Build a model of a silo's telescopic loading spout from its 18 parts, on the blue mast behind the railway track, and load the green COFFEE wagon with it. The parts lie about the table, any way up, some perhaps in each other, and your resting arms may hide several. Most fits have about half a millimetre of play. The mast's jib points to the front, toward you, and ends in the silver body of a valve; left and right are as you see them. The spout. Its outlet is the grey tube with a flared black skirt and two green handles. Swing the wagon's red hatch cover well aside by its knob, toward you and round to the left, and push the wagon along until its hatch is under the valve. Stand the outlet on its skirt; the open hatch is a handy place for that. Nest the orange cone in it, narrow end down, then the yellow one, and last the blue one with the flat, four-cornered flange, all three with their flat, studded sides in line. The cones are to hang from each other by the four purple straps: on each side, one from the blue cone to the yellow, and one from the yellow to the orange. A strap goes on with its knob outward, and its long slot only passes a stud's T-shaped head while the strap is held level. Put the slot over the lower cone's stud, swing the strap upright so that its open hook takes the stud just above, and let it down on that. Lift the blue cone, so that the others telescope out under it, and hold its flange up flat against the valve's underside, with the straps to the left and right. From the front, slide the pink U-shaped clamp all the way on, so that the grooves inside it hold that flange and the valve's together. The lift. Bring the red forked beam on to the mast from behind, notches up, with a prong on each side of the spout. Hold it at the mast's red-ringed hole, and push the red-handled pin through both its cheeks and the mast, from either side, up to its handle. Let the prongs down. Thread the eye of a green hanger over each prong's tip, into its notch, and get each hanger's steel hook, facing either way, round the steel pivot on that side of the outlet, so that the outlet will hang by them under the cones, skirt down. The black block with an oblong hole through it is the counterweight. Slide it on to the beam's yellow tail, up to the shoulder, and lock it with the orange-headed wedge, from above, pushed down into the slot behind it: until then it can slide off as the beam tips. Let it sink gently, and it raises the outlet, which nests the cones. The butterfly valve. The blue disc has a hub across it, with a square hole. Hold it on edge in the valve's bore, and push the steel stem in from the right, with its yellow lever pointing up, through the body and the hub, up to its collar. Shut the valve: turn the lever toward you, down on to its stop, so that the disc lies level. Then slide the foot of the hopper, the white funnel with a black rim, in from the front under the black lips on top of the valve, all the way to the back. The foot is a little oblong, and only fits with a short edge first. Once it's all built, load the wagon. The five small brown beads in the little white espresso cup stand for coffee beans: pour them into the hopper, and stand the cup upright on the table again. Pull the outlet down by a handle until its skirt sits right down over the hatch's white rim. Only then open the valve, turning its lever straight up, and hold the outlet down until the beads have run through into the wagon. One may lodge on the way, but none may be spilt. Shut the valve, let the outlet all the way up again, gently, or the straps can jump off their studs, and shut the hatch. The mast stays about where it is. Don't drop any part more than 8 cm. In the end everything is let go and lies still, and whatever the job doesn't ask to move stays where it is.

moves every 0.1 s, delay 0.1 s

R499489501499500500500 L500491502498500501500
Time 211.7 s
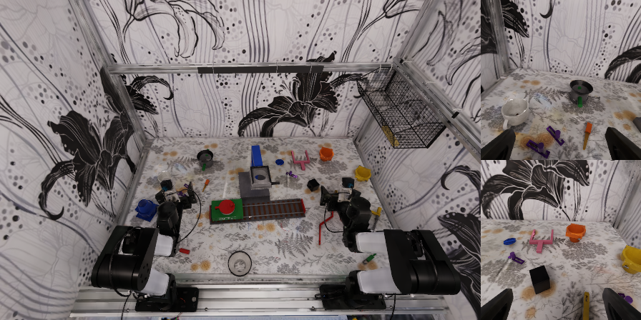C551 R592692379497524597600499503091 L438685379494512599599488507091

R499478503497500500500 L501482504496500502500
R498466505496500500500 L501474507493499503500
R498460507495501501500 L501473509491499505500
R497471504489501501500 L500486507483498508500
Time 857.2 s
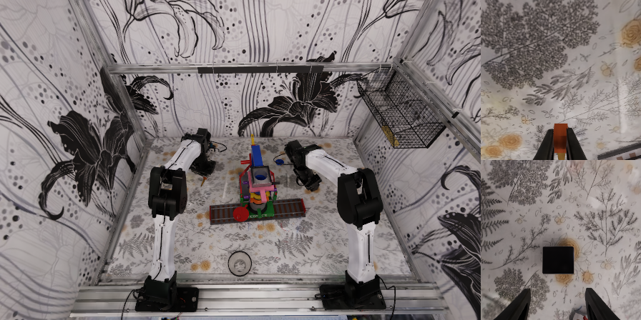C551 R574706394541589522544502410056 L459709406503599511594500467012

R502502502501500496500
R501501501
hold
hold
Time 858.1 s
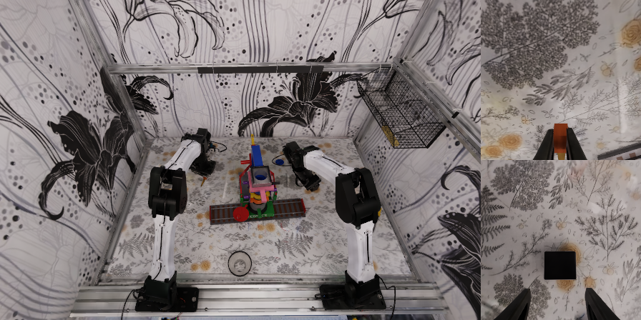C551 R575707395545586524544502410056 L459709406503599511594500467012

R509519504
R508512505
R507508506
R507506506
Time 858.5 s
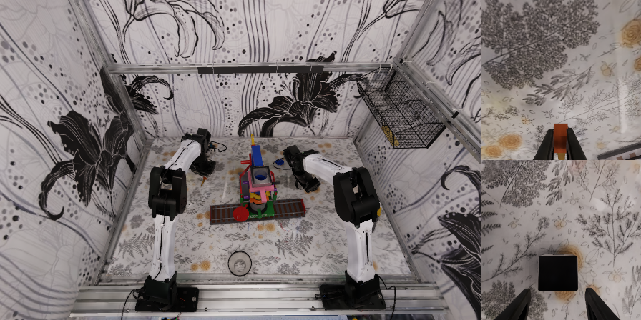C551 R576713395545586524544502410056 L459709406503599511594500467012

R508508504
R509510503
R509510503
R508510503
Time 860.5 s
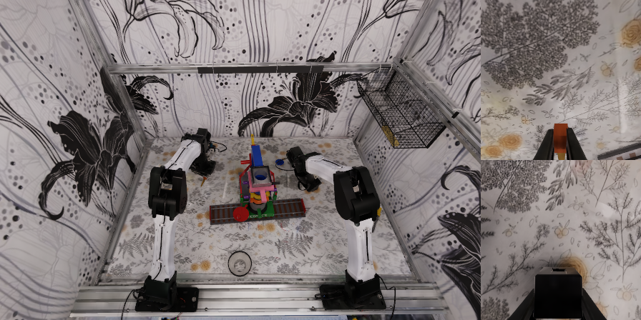C551 R579717397545586524545502411040 L459709406503599511594500467012

R499492500
R500484500
R500469500
R500456500
R500457504
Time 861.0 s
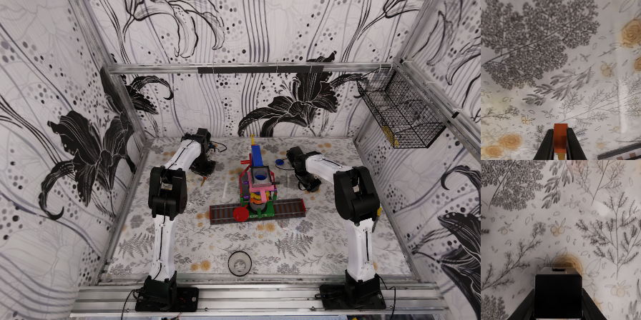C551 R579715396545587521545498411040 L459709406503599511594500467012

R500463506505501500490
R500470505505501500490
R500473505505500500490
R500473507507500500490
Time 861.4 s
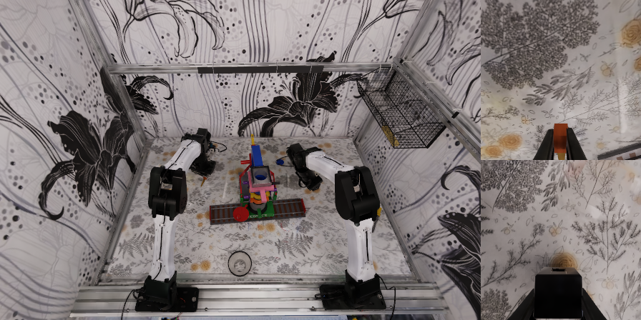C551 R579712395545587519545496411040 L459709406503599511594500467012

R500474508507500500490
R500475508507500500490
R500476508507500500490
R501481505506500500490
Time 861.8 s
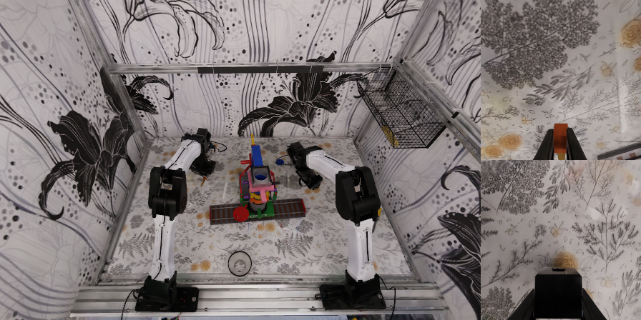C551 R579709396544587520545498411040 L459709406503599511594500467012

R502489503503500499490
R502498501
R502504500
R502505500
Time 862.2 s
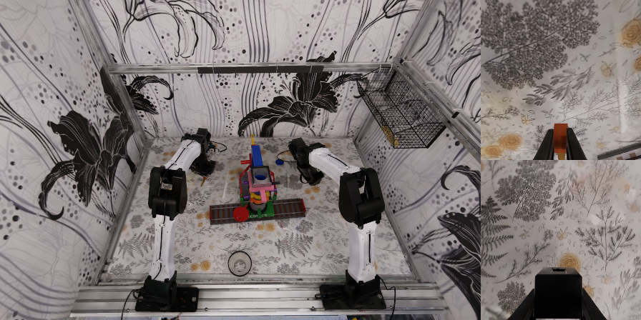C551 R579704397544587524545502411040 L459709406503599511594500467012

R502505500
R501505500
R500505500
R500505500
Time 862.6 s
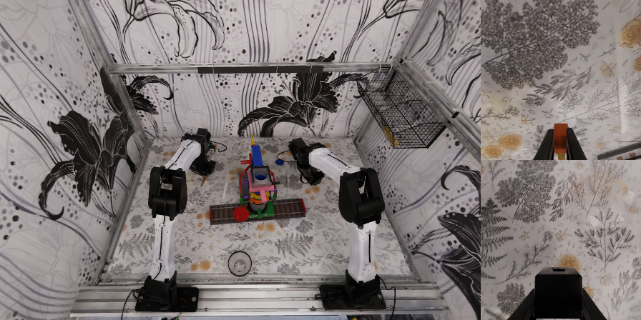C551 R579704397545586524545502411040 L459709406503599511594500467012

R500505500
R500505500
R500505500
R490502512504499504490 L506487507504502497490
R481498523509498508490 L511475513507505493490
R475494531512497511490 L514467517509506491490
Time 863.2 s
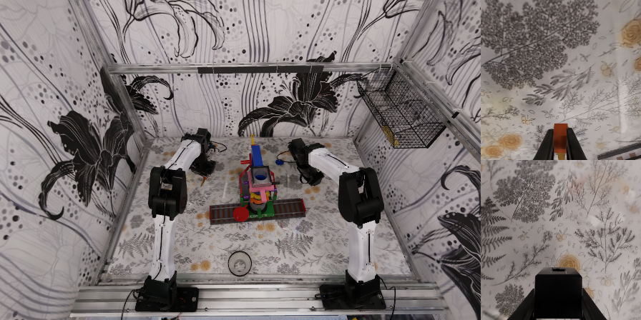C551 R579705398545586525545502411040 L459709406504599511594500467012

R468490536515495515490 L519463523513509489490
R462489538515494517490 L521464525515511488490
R461490535514493517490 L520467523515511488490
R457488537515492518490 L521464527517512487490
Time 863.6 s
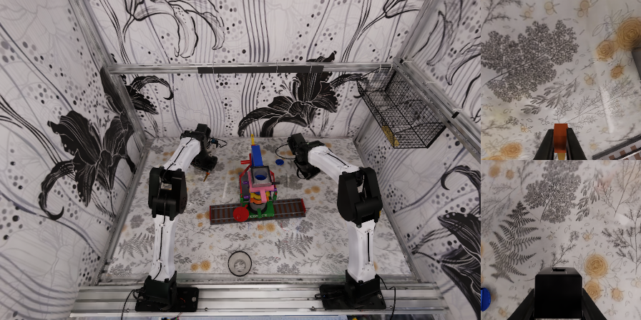C551 R574703407537586536546517413040 L463704410512598517591495460012

R455486538516490519490 L522460531520513486490
R457486536515491518490 L520459530520512487490
R454482539516490520490 L519458532522512487490
R452479541517489521490 L518455532523513486490
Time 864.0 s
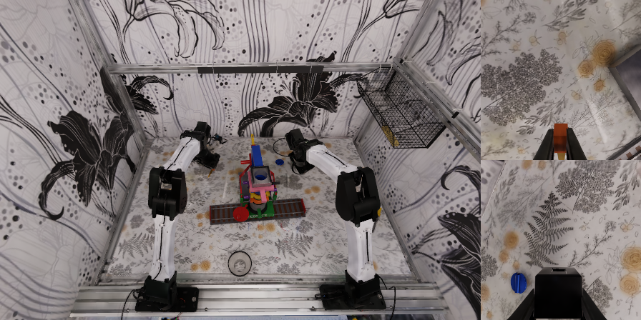C551 R566700415525585546547532417040 L469702415524594524586491450012

R454478538517489520490 L516456529522511487490
R452475538518488521490 L516454528523512486490
R449472540519487522490 L518454528524513486490
R453472537518488521490 L516457524522512487490
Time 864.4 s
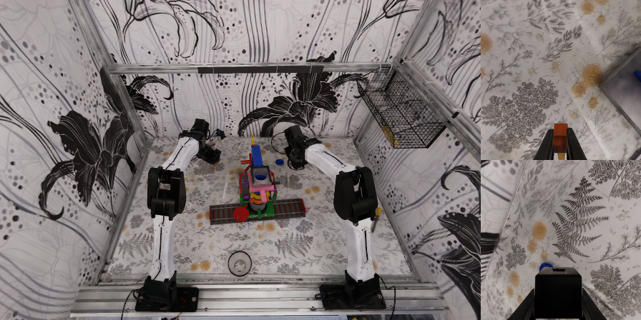C551 R558698422512582556546545423040 L473698421536587533580490441012

R450468538520486522490 L516455524523512487490
R447464539522485524490 L517453523525513485490
R453465534520487522490 L514454520522511487490
R450461536522485523490 L514449521524512486490
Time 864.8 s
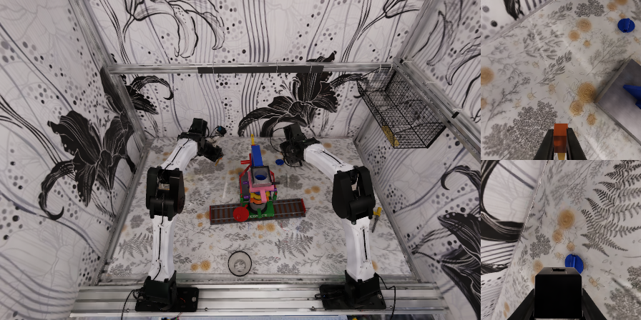C551 R551696429497577564543559431040 L477695426548578540573491432012

R448456536523483525490 L515445521527514485490
R444451538526481528490 L516443520529515483490
R453452531523484524490 L512449515524512486490
R454448530524483525490 L513444514525513486490
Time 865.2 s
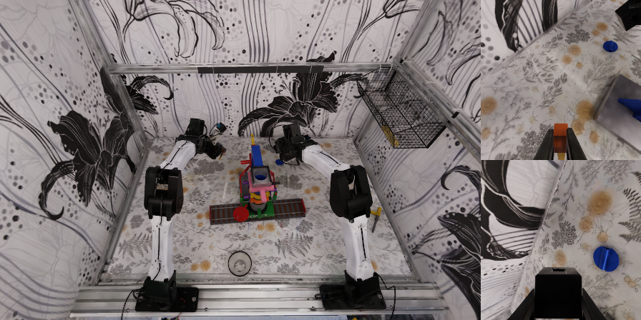C551 R542695436481569570539571441040 L481690430560566545565493424012

R455444528525481526490 L513440512526514484490
R452440529528478528490 L514438509528516482490
R459444524525481523490 L509446506523513486490
R462439520526480523490 L508444502524514486490
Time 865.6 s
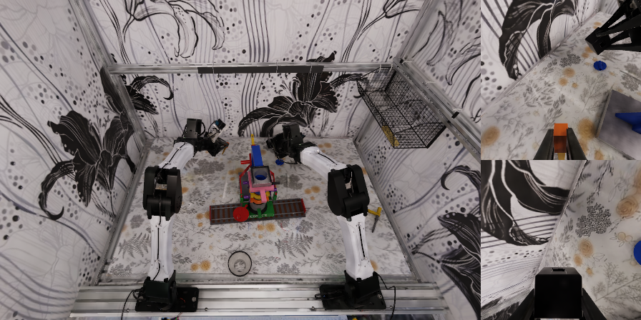C551 R534692440464558573533581452040 L484684433572551548556497418012

R462434518528479524490 L509440500525515484490
R467435515527481521490 L507448498521513487490
R466432511529479521490 L506446495522514486490
R465431507531477521490 L506444491523516485490
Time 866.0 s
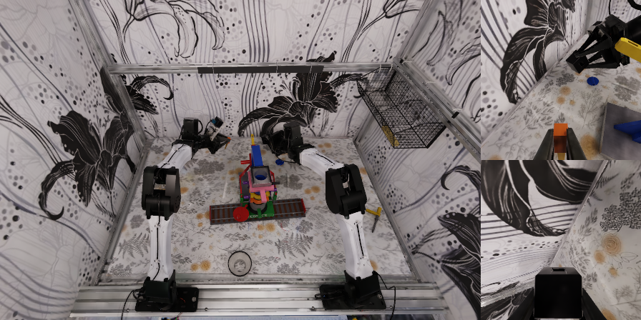C551 R529689444451546574526589463040 L486677434582535546548503412012

R464429502534473522490 L506444485523520484490
R465429497535471521490 L506443481524522485490
R467428490537470519490 L506446476524524486490
R473431489532475516490 L504460479518518490490
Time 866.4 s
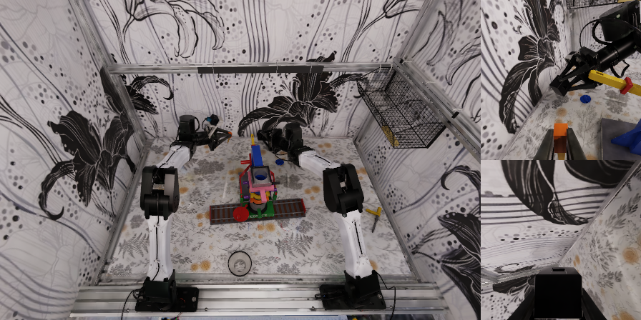C551 R523685446436528571518596478040 L488666431592517537535513407012

R475429484534475515490 L503468476517519492490
R476429479535475514490 L505475475516519494490
R478431476536475513490 L507477475516519495490
R481436474535476511490 L508483477514518496490
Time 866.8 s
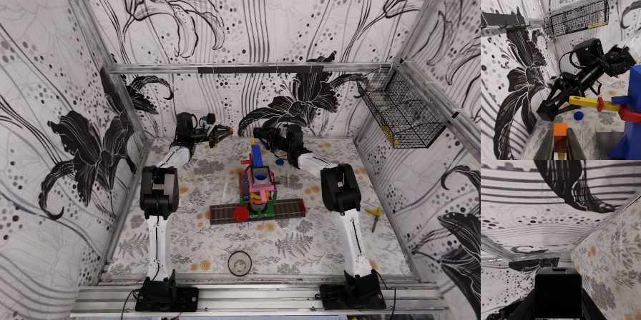C551 R518680445425513565511599493040 L491657425597504522520524405012

R485441476531480509490 L506490483510513497490
R487446475529482507490 L503492489508508498490
R488449475527483506490 L501492493506505499490
R489452475527484506490 L501492496505503500490
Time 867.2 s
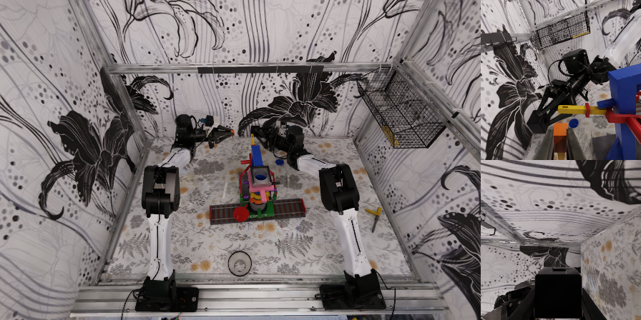C551 R515676442418501557506600506040 L492655422599500512511530405012

R489456474526485506490 L501495497504502500490
R489459474525485505490 L500495498503502500490
R489462474524486505490 L500495499503501500490
R490464473523486504490 L500496500
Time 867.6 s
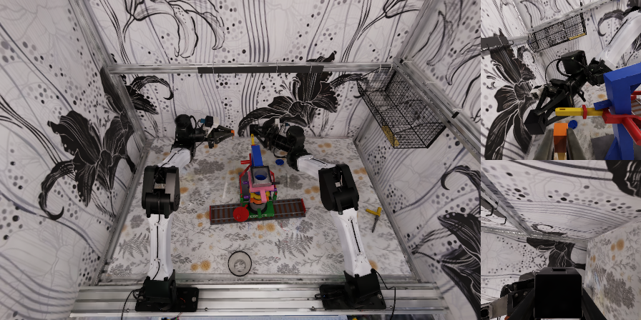C551 R514672440415495552503599515040 L492654420600500509509532406012

R492466475522487504490 L501497501
R493468478520489503490 L500498501
R494471480518490503490
R495473481517491503490
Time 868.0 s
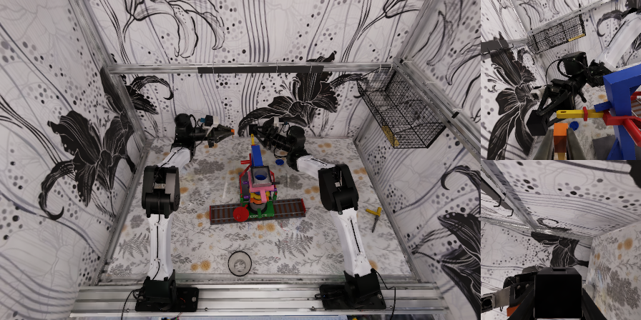C551 R513670438413491549501598520040 L492653420600500509508534406012

R495473481516491503490
R495473481516491503490
R496474482515492502490
R497477485514493502490
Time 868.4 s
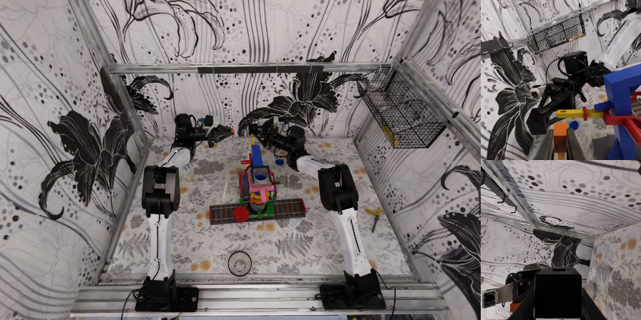C551 R512669437412489546499597523040 L492653420600500509508534406012

R498481489511495502490
R499483492509498502490
R500487496507499502490
R501491499504501501490
